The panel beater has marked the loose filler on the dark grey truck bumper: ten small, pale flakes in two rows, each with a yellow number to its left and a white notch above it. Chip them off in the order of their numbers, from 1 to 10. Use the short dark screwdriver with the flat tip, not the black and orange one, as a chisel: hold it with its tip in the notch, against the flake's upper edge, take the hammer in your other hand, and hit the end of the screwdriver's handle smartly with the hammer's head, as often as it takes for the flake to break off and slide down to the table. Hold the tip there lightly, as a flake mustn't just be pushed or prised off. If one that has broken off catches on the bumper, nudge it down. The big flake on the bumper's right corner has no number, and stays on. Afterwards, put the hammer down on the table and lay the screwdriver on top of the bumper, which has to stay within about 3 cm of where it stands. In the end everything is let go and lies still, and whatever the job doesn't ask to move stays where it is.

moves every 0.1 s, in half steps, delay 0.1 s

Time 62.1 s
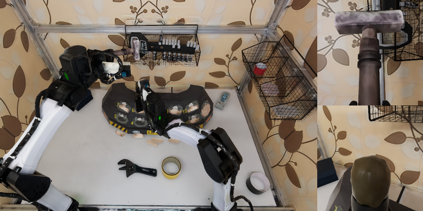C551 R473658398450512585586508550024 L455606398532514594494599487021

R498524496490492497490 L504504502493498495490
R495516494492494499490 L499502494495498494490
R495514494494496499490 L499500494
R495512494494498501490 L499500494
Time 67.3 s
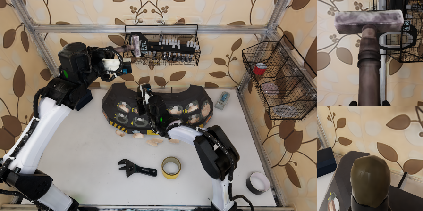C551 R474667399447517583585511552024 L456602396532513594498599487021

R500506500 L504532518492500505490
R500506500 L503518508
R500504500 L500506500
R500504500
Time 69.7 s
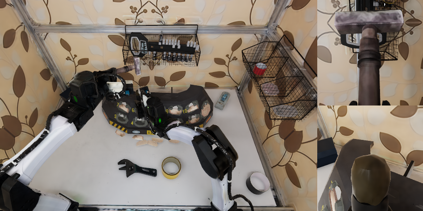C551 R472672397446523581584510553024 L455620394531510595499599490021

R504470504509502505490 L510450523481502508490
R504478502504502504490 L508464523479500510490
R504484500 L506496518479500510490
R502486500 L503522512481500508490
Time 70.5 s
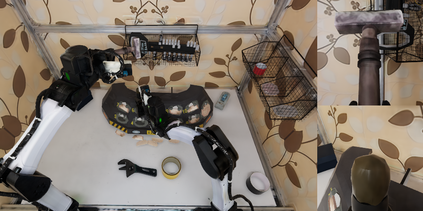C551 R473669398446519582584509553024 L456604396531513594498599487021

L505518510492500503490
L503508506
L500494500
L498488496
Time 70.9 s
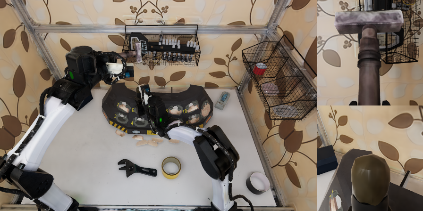C551 R473668398446518582584509553024 L457609398531519593495598482021

L498488496
L500494498
L500494498
L500494498
L500494498
L500494498
L500494498
L500494498
R491476489 L493476491
R484450477 L484458483
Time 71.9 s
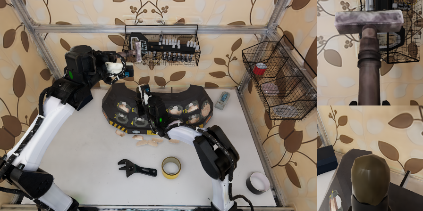C551 R473668398446518582584509553024 L456608397531518593496598482021

R452440478500498502490 L450462485500498500490
R416438478 L419484493496496500490
R401468495 L409526514488496503490
R407516517494498499490 L414548526486496505490
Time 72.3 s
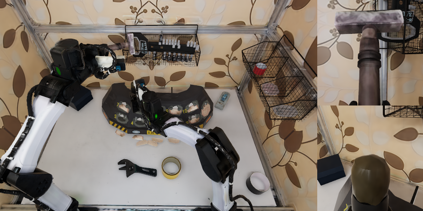C551 R465655396445513583584510554024 L448599397530513595499599486021

R431570537487500491490 L444556527486502505490
R448598543483502488490 L470558527488506505490
R461588532487500487490 L488548525492508505490
R464562525491500493490 L494540527494508505490
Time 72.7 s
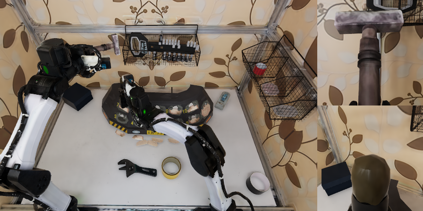C551 R455655400445513582583511554024 L435604401525518595499598482021

R475544514493498495490 L500534522496506504490
R481536508496498496490 L504530520496506504490
R486540501493498495490 L508532519494504505490
R486542501493498495490 L508534517494504505490
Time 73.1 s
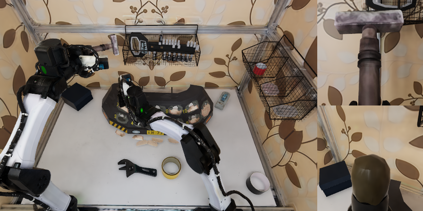C551 R453657403445514582583512554024 L434605402526517595499598482021

R486542501493498495490 L506534518494504505490
R486542501493498495490 L506534518494504505490
R488538501495498494490 L503532516494502505490
R490528499496498496490 L503524512494500503490
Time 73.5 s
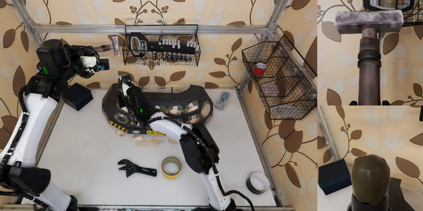C551 R452659403445516582584512554024 L434607403528518594498598482021

R494512497 L500512504
R496500496
R498496498 L500494496
R500496500 L500496496
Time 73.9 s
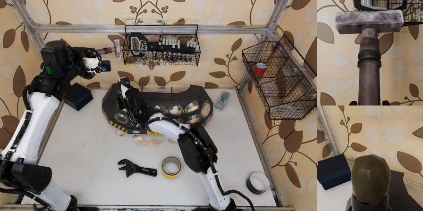C551 R451663403445518581583511554024 L435610405528521594497598479021

R500496500 L500494496
R500496500 L500494496
R500496500 L500496496
R500496500 L500494496
R500496500 L500496496
R500496500 L500494496
R500496500 L500496496
R500496500 L500496496
R500496500 L500496496
R505502506 L500496496
R507508513 L500496496
R509512515 L500496496
R512516519 L500496496
R510522517502500498490 L500496496
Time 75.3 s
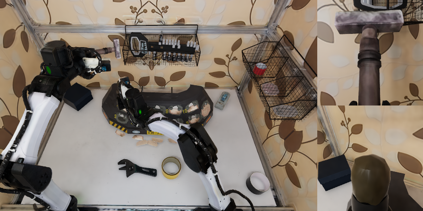C551 R451662403444517581583511554024 L435610405527521594497598479021

R512526519 L500496496
R512526517 L500496496
R511526515 L500496496
R509526509 L500496496
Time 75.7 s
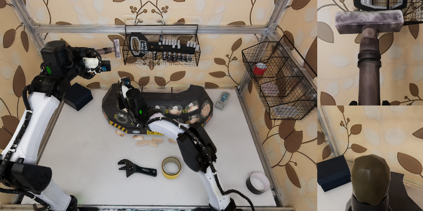C551 R451663404444516582583512554024 L435610405527521594497598479021

R507528507 L500496496
R504532504 L500496498
R504538502
R502542498497500494490
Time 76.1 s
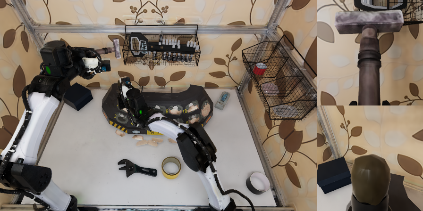C551 R451663404444515582583512554024 L435610405527521594497598479021

R504544498495502494490
R504544500495502494490
R504540498497502494490
R502538496497500494490
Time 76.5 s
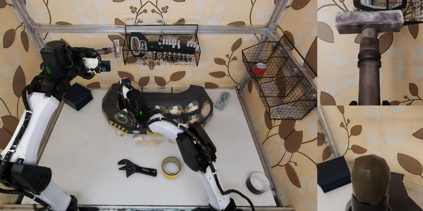C551 R451664404444515582583512554024 L435610404527521594497598479021

R502536498497500494490
R502534498497500494490 L502620478
R502532498497500494490 L502626478
R502532498497500494490 L502736460
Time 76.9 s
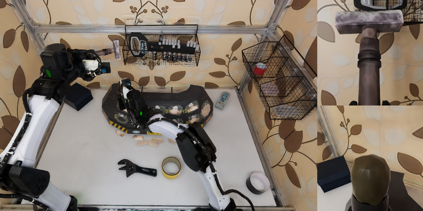C551 R451665404444515582583512554024 L434616402527521594497598479021

R502528498497500494490 L505652489506500501490
R500520500 L506582499514500499490
R500510500 L506470518516502501490
R500510500 L504440522508502503490
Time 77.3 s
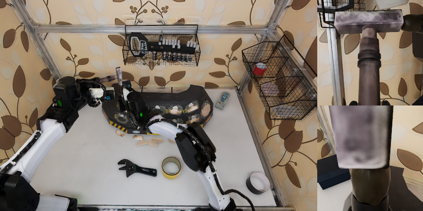C551 R451667404445516582583512554024 L433639397527523594499597476021

R500510498 L503416528506502503490
R500510500 L503404530
R500510500 L503422530
R500510500 L505450532489502507490
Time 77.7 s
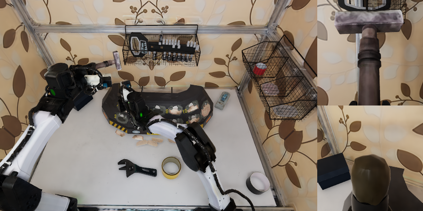C551 R451667404444516582583511554024 L434618399527513595500599487021

R500510500 L505476536481502508490
R500510500 L503490536479502508490
R500510500 L503520532479502508490
R500508500 L500544526479500508490
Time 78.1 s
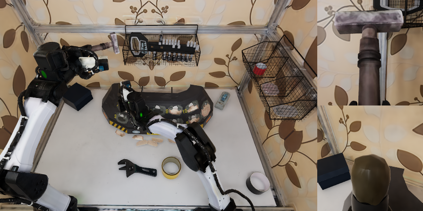C551 R451667404444516582583511554024 L434602401528511595500599489021

R500510500 L500562524481500508490
R500508500 L500562526483500508490
R500508500 L501552528487500507490
R500508500 L501548528488500505490
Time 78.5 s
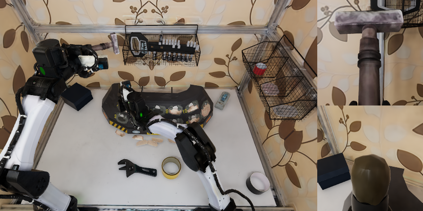C551 R451667404444516582583511554024 L434603401528515595499599485021

R500508500 L500542524490500505490
R500508500 L499528514492500505490
R500508500 L498512504
R500508500
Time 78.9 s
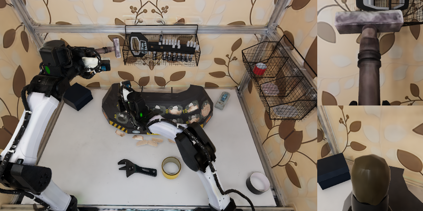C551 R451667404444516582583511554024 L435609404527520594497598480021

R500508500
R500508500
R500508500
R500508500
R500508500
R500508500
R500506500
R500508500
R500508500
R500508500 L497528488
R500506500 L496558476
R500506500 L496644460
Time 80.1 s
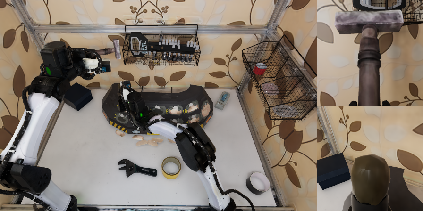C551 R451667404444516582583511554024 L434613404527522594496598478021

R500506500 L500696452506502497490
R502506500 L501630464514500497490
R500506500 L505530489522500496490
R509470505507504505490 L507436509520502498490
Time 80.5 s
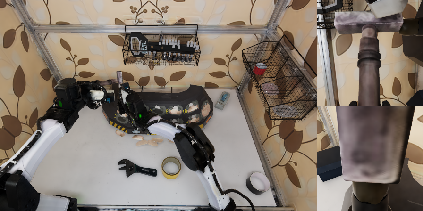C551 R449674402444523579582511556025 L433645396527529592496596471021

R517442512513506511490 L506384518522500498490
R517440514513506511490 L506360520518500498490
R517440514513506511490 L506360520514500499490
R517442514513506511490 L503384516
